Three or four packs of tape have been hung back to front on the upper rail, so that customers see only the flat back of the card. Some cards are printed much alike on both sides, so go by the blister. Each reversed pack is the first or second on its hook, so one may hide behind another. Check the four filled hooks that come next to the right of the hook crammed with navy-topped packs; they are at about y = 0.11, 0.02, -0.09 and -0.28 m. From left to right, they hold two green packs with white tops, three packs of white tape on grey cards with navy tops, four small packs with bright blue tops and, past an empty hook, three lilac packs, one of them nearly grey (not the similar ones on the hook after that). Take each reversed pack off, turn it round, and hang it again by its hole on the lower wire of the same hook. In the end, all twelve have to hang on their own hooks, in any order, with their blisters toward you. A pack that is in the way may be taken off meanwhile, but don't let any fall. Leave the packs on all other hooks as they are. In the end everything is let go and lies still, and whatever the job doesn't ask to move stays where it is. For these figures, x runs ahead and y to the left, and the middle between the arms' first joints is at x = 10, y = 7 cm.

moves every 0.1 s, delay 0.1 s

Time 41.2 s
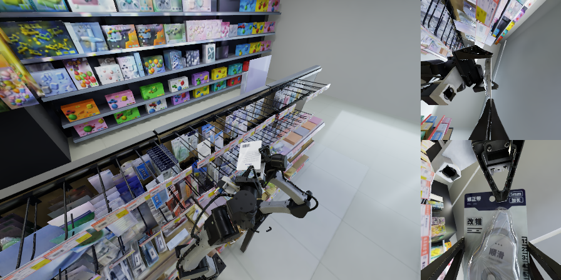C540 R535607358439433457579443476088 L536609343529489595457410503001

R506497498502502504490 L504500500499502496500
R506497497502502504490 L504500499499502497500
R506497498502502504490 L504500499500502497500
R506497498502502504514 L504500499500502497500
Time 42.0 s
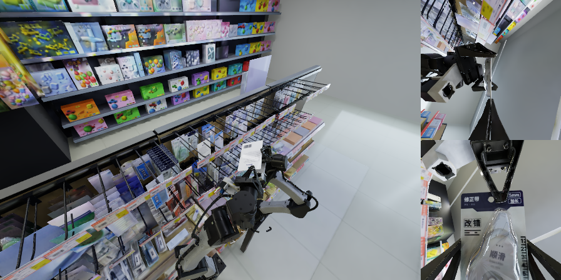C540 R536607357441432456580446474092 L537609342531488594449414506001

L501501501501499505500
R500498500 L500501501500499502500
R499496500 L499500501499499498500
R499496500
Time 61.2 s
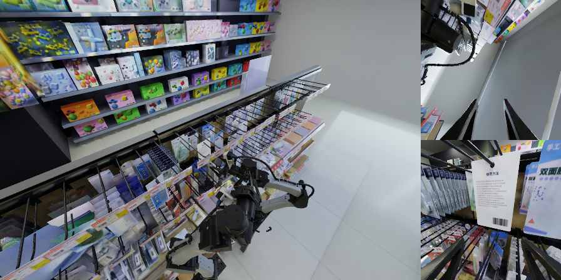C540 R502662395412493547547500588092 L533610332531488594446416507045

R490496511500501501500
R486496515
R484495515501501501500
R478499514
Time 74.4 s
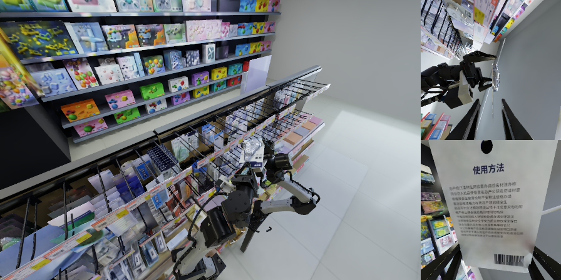C540 R539601367442419491579446472090 L534609343531486594455411502035

L499500500500500500490
R499501501 L499500500500500500490
R499501501 L500500500500500500490
R498502502 L499500500500500500490
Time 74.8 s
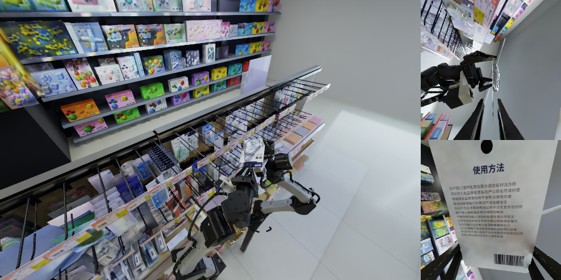C540 R539600367442419491579446472090 L534609343531486594455411502020

R498502501 L499500500500500500490
R498502501 L499500500500500500492
R498502501 L499500500500500500494
R498502502 L500500500500500500495
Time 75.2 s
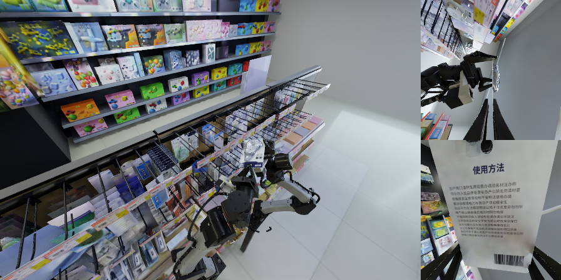C540 R539600367442419491579446471090 L533609343531486594455411502006

R498502502 L500501501500500500495
R498502502 L501502501
R499501502 L501502501
R499501502 L502502501
R499501503 L502502501
R499501503 L502502501500499501505
R499501502499501499514 L502502501
R499501502 L502502501
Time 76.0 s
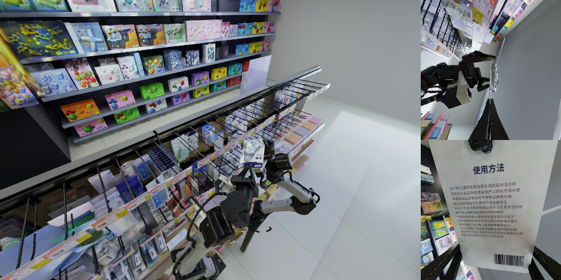C540 R539600367442419490579446471090 L533609343531486594455411502001

R499501502 L501502501
R499501502 L501502501
R499501502
R499501502
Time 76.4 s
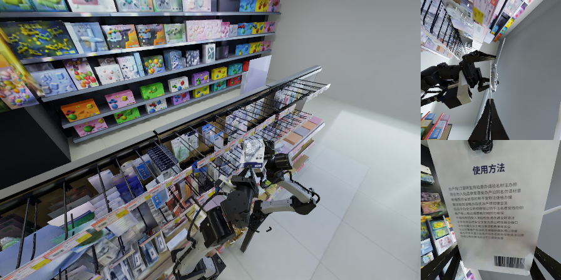C540 R539600367442419490579446471092 L534609343531486594455411502001

R507516502
R515530501
R516534495504497498500
R512527486508492497500 L498496499
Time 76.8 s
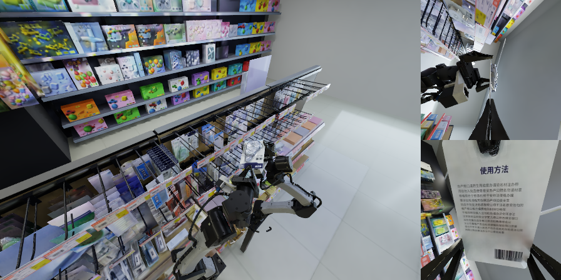C540 R542607368441419492578446468092 L534610343531488594457410502002

R505521480512488496500 L498496499508497519500
R503522476514485494500 L498497499514494541500
R505523474515485494500 L499497499519491559500
R506522472516485494500 L499498499522490568500
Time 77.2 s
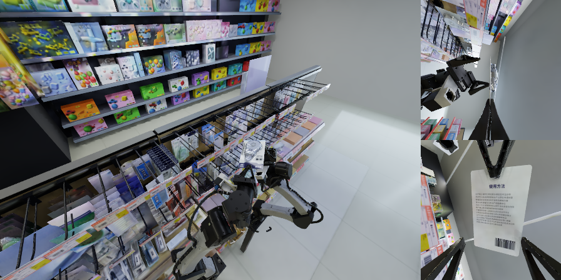C540 R544612364440423479578449464092 L534609343530487594482402492002

R505523472515484493500 L500499499524489574500
R502524476515486492500 L502502500524489577500
R500520484509489493500 L502502500524489579500
R499514490504492494500 L502502500524489579500
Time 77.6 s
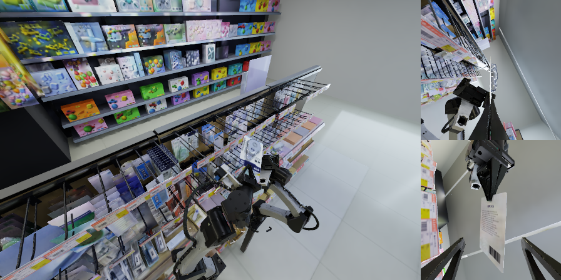C540 R546618356441431458581453464092 L533609343530486594557423471002

R499509496500494495500 L502502500524489580500
R497506501497497496500 L502503500524489581500
R495504506495498496500 L502503500524489581500
R493504510494499495500 L503503500524489581500
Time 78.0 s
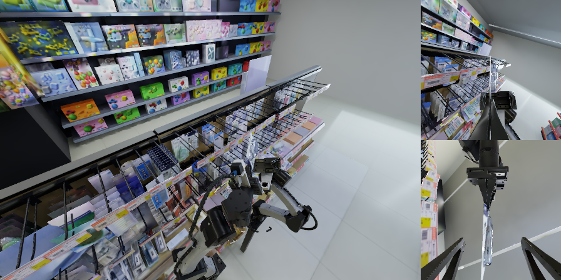C540 R547619353442433453582455464092 L533609343530487595593480468002

R493504510494499496500 L503503500525489581500
R493503510494499496500 L502503500525489581500
R493503511494499496500 L501502500525489580500
R493503511494500496500 L501502500525489580500
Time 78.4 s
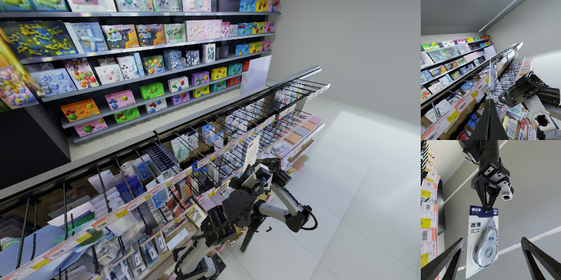C540 R547619353442433453582455464092 L534609343530487595581556482002

R489497511494500496500 L501502500525489580500
R485491512493499495500 L501502499525489580500
R483488513493500495500 L501502499518492558500
R482488515494502495500 L501502500511495537500
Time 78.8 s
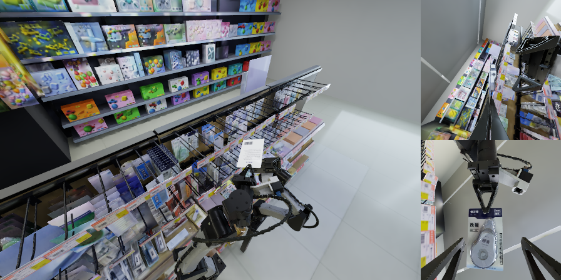C540 R547617352444433451583456467092 L534609343530487595524597505002

R482494518493503495500 L501502500505497519500
R483498518493503495500 L501502500502499510500
R486501516493502495500 L501502500501499505500
R490500513494502496500
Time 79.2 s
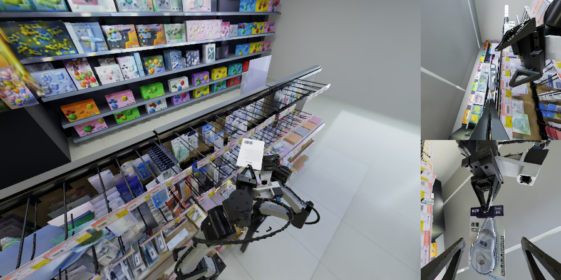C540 R545615353443433453582454466092 L534610343530488595507599510002

R491500511494501496500
R492500511495501496500
R492500510495501497500
R493500510495501497500
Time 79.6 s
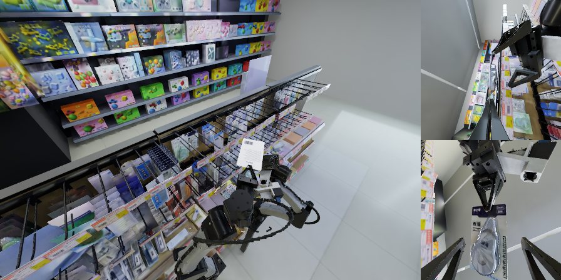C540 R544615354442433453582453466092 L534610343530488595506599510002

R493500509495500497500
R493500509495500497500
R494500509495500497500
R493500509495500497500
R494500509495501497500
R494500508495500497500
R494500509495500497500
R494500508495500497500
R494500509495501497500
R494500508495500497500
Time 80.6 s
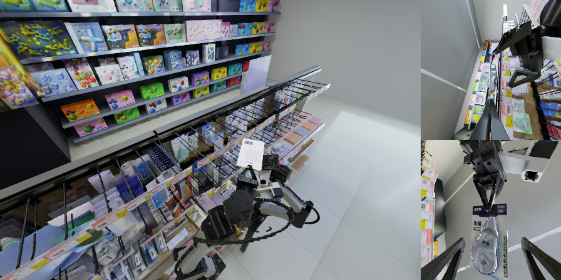C540 R544615354442433453582454466092 L534610343530488595507599510002

R494500509495500497500
R492500514495501498500
R490500520495501500500
R490498519495501500500
R491496516495500500500
R493491510495499500500
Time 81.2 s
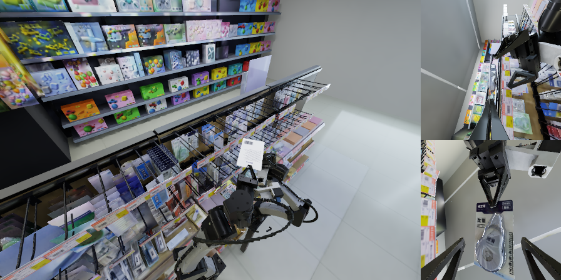C540 R541615358442433454581453465092 L534610343530488595507599510002

R495486505496500500500
R493484506495500500500
R489485510494501499500
R485486514493502498500
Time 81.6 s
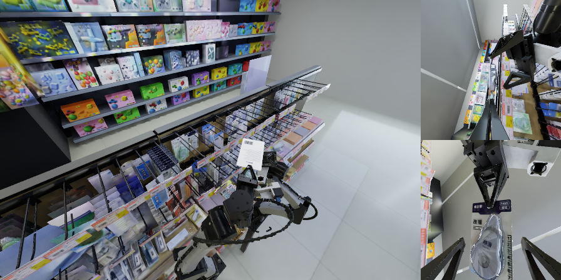C540 R542611355445433451583457465092 L534610343530488595507599510002

R483487517492502497500
R483486517492502497500
R484486516492502497500
R487489512493502498500
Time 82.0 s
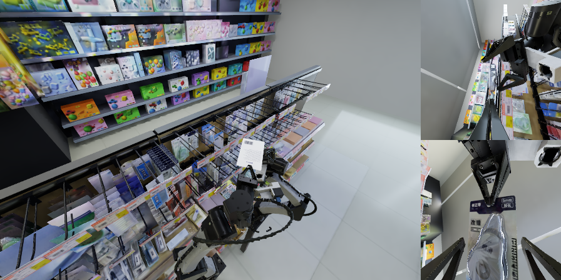C540 R539607357444433451583456466092 L534610343530488595507599510002

R489492509493502498500
R491495508493503498500
R493496509493503498500
R494497510494503498500
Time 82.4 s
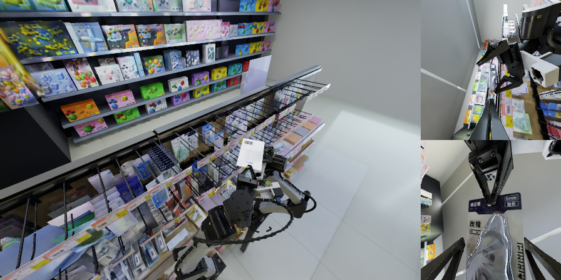C540 R537606357444433452583455466092 L534610343530488595507599510002

R496498509494503499500
R498497507495502499500
R498497507495502499500
R499497506495501499500
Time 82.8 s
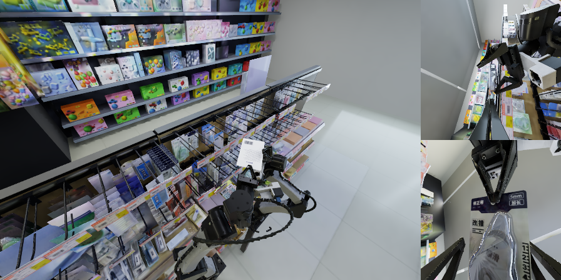C540 R537606357443433453582454466092 L534610343530488595507599510002

R499497506495501499500
R499497506495501499500
R499497506495502500500
R499497506495502500500
R499498506495501500500
R500498504496501500500
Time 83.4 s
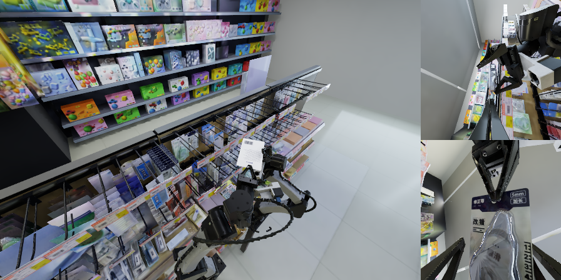C540 R536606358442432454582453466092 L534610343530488595507599510002

R500498503496501500500
R500498503497501500500
R500499503497501500500
R500499504497501500500
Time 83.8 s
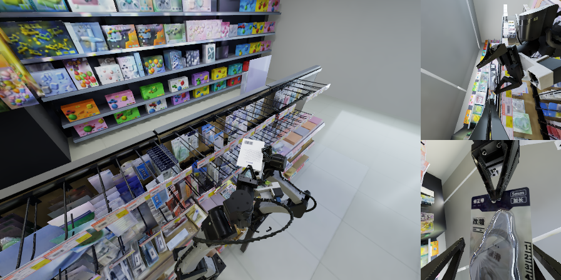C540 R536606358442432454582453466092 L534610343530488595507599510002

R500499503497501500500
R500499503497501500500
R500499504497501500500
R500499504497501499500
R500499503497501499500
R500499503497500500500
R502498501498500500500
R503497500499500500500
R503497500
R503498500
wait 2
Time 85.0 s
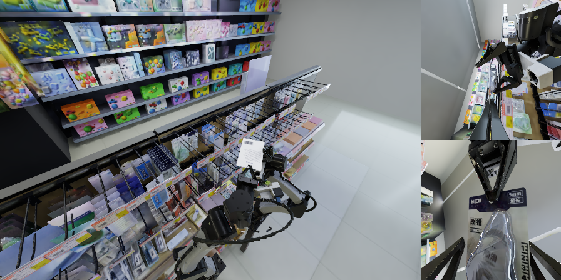C540 R537605357443432454582454466092 L534610343530488595507599510002

hold
R499500502
hold
R499500501499500500500 L500500500497501492490
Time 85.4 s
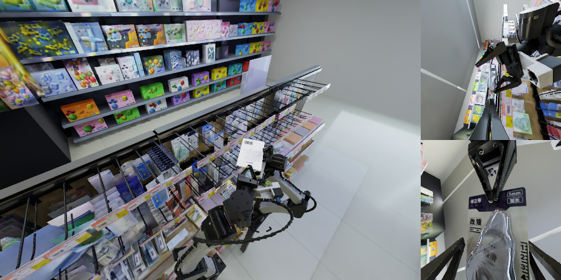C540 R537605358443432454582454466092 L534610343530488595507599510002

L500500500495502484499
L500500500492503475500
R499500501 L500500500490504469500
R499500501 L500500500489504467500
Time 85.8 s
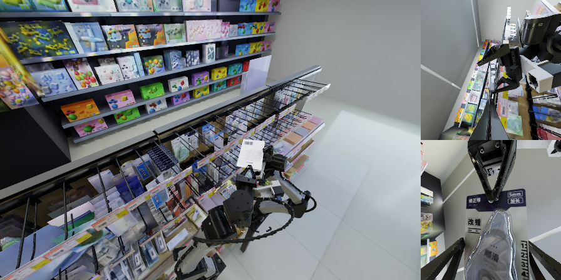C540 R537605358443432454582454466092 L534610343530488595525597504001

R499500501 L499500500490504468500
R499499501500500500460 L499500500492503477500
R499499501500500500460 L499500500495501486500
R500499501501501501460 L499500500497501491500
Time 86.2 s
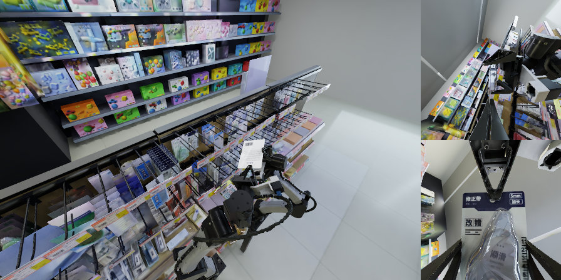C540 R536605358442433454581452468089 L534610343529488595545589497001

R502498499501501502460 L500499500498501493500
R503497499502501503460 L500499500498501493500
R503497499502501503490 L500499500498501494500
R503497499502501503490 L501499500498502494500
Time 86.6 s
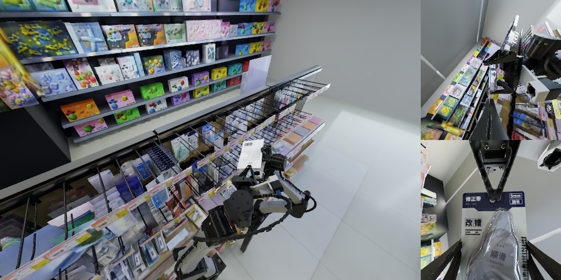C540 R536606358441433454581451468089 L534610343529489595546589497001

R503497499502501503490 L501499499498502494500
R503497499502501503490 L501499499499502494500
R503497499501502503490 L501499499499502494500
R503497499501502503490 L501499499499502494500
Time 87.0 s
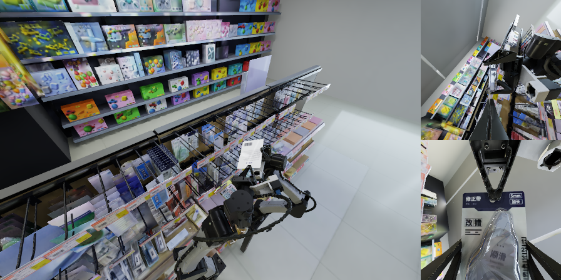C540 R536606358441433454581451469089 L534610343529489595547588497001

R503497499502502503490 L501498499499502494500
R504497499502502504490 L501499499499502495500
R504497498502502504490 L501498499499502495500
R504497499502502504490 L501498499499502495500
R503497499502502503490 L501498499499502495500
R503497499502502503490 L501498499499502495500
R503497499501502503490 L501498499499502495500
R503497499502502503490 L501498499499502495500
R504497499502502504490 L501498499499502495500
R504497498502502504490 L501498499499502495540
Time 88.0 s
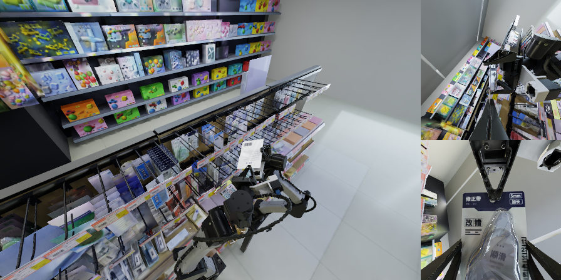C540 R536606358441433454581450469089 L534610343529489595547588496001

R504497499502502504490 L501498499499502496540
R503497500501502503490 L501499500500501499531
R501497501 L500500501501499503506
R500498502 L500502502501498506500
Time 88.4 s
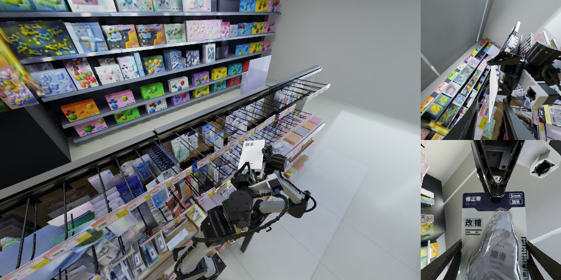C540 R537605357443433453582453467089 L534609343531488594556583492044

R500498502 L500503502501497507500
R500498502 L500503502502497507500
R500498502 L499503502502497508500
R500498504 L496504493502497508500
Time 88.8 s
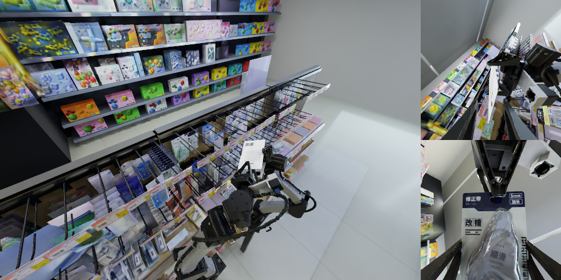C540 R537605357443433453582454467089 L535609343532487594557582492044

R500498505 L493505485502497508500
R501498508 L488506477502496508500
R501498510 L480505475502493508500
R497506510490496500490 L480503485502491508500
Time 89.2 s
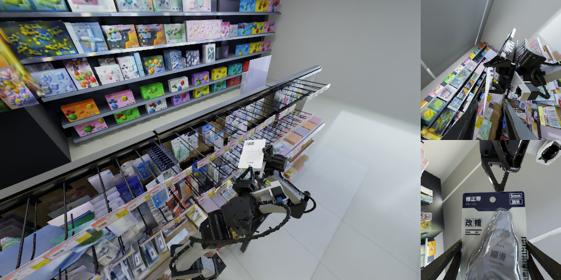C540 R537605359443432454582455464089 L536610334538487592556582488044

R493515508482493499490 L481502497502488508500
R488525509473490500490 L485502506502487509500
R483528515467493499490 L493505505501490511500
R481529520464495500490 L499506504501493512500
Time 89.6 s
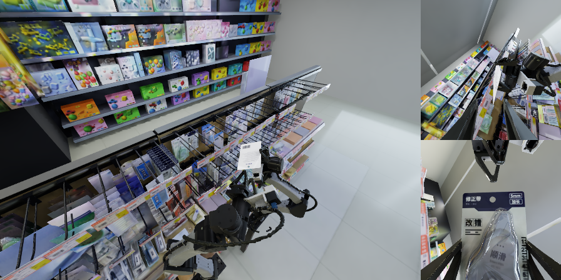C540 R536611359448424460585449485089 L530609333533485593560580491044

R480529524463498499490 L500506503501494512500
R477531527462499498490 L499506503502495512500
R479531526462500498490 L497506502502495511500
R483531525462499499490 L496505502502495511500
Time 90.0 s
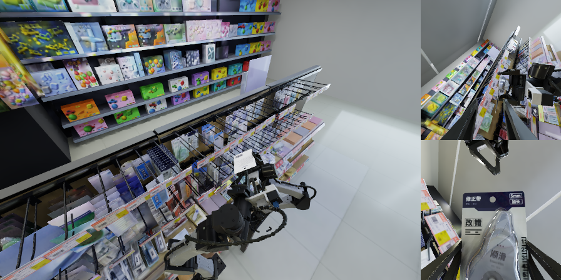C540 R528621362447417484582445514089 L531609333532486594559580492044

R488530524463499501490 L498506502502495511500
R491529524463499502490 L498506502502496511500
R490530523463497503490 L498506502502496511500
R490532522462496503490 L499506502501496512500
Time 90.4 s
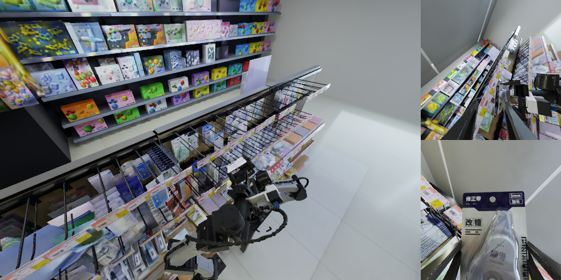C540 R522631366444418511579451536089 L531609333532486594559580492044

R492532521462494504490 L500506502501496512500
R494532520461493504490 L498505502502496511500
R496532519461492505490 L498506502502496511500
R494534518461492505490 L499507502501496511500
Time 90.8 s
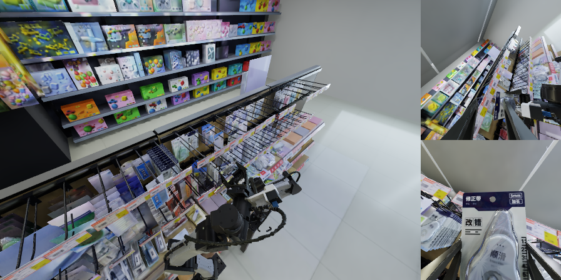C540 R514643370441429539575469558089 L530609333532486594560580492044

R495534517462491505490 L499506502501496511500
R494532515465491505490 L499506502502496511500
R494530512469491504490 L499506502502496511500
R488519516479494504490 L499506502502496511500
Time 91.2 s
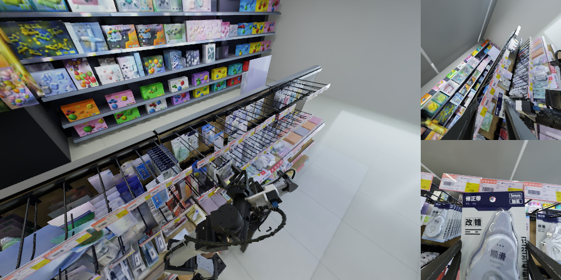C540 R512651374440443556573490568089 L530609333532486594560580492044

R482510520488495503490 L499506502501496511500
R480504518495496502490 L499506502501496511500
R481499511498495501490 L499505502501496511500
R485495499501493502490 L499505502502496510500
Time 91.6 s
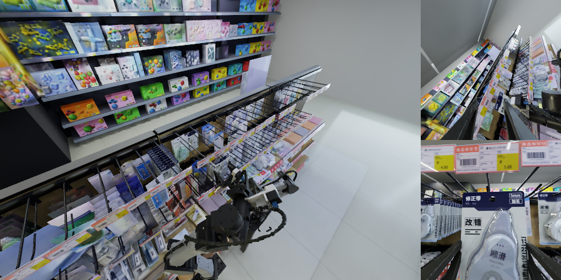C540 R509655383442450564574500567089 L530609333531486594559580492044

R489494493503493502490 L499505502502496510500
R493493492503493502490 L499505502501497510500
R496493492503494502490 L499504502501497509500
R497492493504495502490 L498504501501497509500
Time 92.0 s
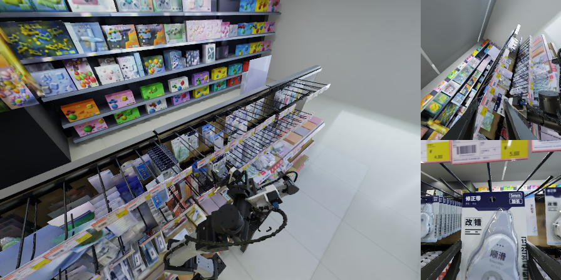C540 R506656383440451563572500569089 L530609333531486594558581493044

R499490493504495503490 L499504501501497509500
R499490493504496503490 L499504501501497509500
R500490493503496503490 L499504502501497509500
R500490494503496503490 L499504502501497509500
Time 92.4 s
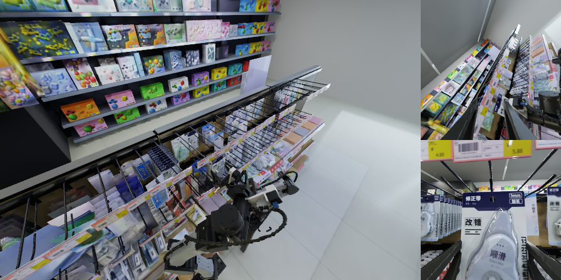C540 R506656382439451563572499569089 L530609333531486594558581493044

R500490494503496503490 L499504502501497509500
R500491494503496503490 L499505501501497508500
R500491494503496503490 L500505501501497508500
R500491494503496503490 L500504501501497508500
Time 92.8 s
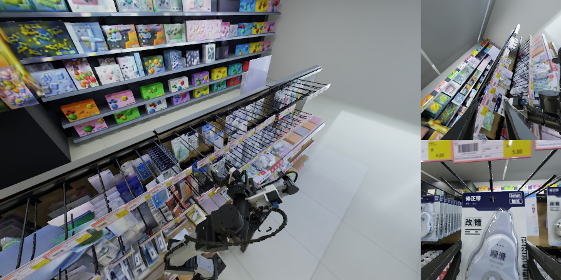C540 R506656382439451563572500569089 L530610333531486594557582493044

R500491494503496503490 L500504501501497507500
R500491494503496503490 L500504501501498507500
R500491494503496503490 L500504501501498507500
R500493496503497502490 L500504501501498507500
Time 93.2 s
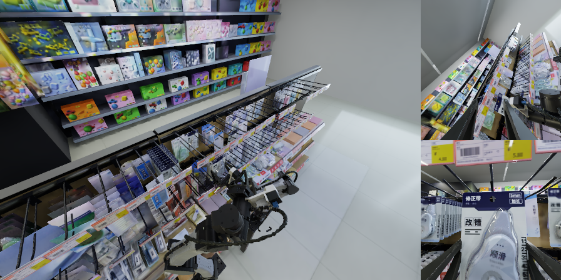C540 R506655382439450561571499571089 L530610333531487594556582493044

R500496497502498502490 L500504501501498507500
R501498499 L500504501501498507500
R501498499 L500504501501498507500
L500504501501498507500
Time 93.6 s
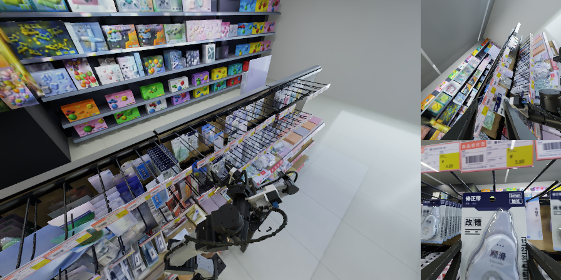C540 R506654381438448559570499572089 L530610333531487594556583494044

R501499500 L500504501501498506500
R502499500 L500503501501498504500
R502499500 L500502501
R502499500
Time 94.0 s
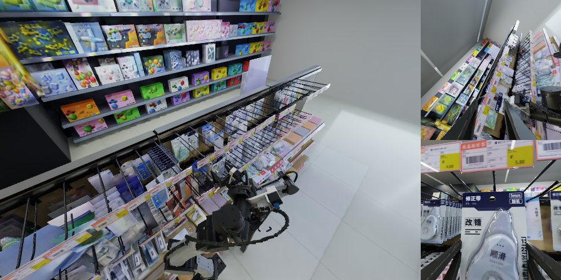C540 R506654381438448559570499572089 L531611333530488595551586495044

L498498500
R502499500 L498498500
R500493502 L498498500
R499487504 L498498500
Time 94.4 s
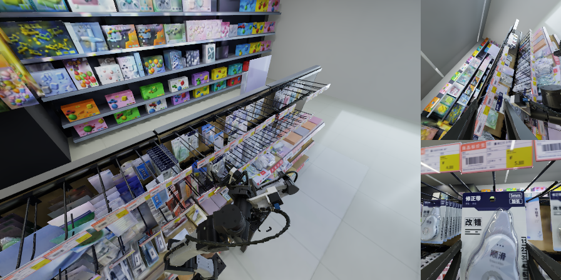C540 R506654381438448559570499572089 L530611333530488595550586495044

R498483505 L498498500
R497483505 L498498500
R494489504 L498498500
R492494505 L499498500
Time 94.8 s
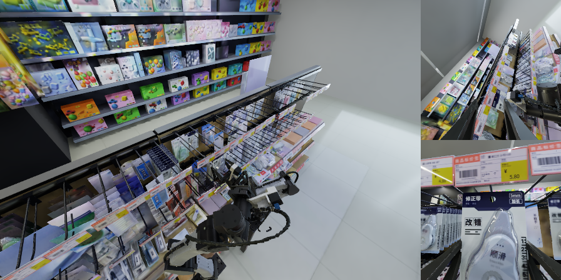C540 R506647383440446560570501571089 L530611333530488595550586495044

R492497504
R491500503 L499498500
R492501501 L499498500
R493502500 L498498500
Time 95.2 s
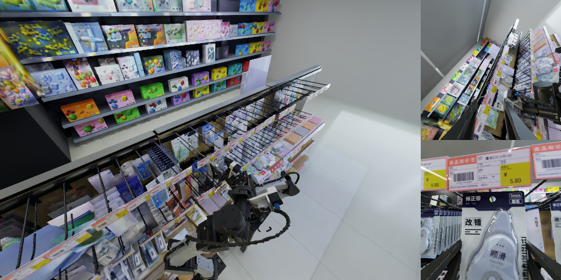C540 R505646384440446559570501571089 L530611333530488595550586495044

R494503499 L499498500
R495503499
R495502500
R495502500
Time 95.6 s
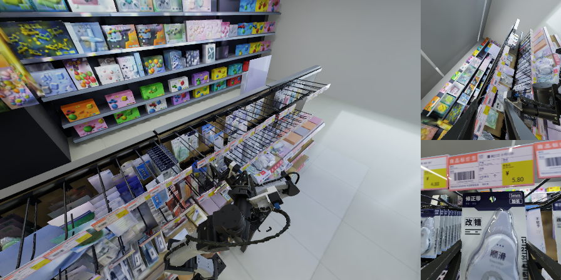C540 R505646384440446559570501572089 L530611333529487595551586496044

R496502500
R496502500
R496502500
R496502500
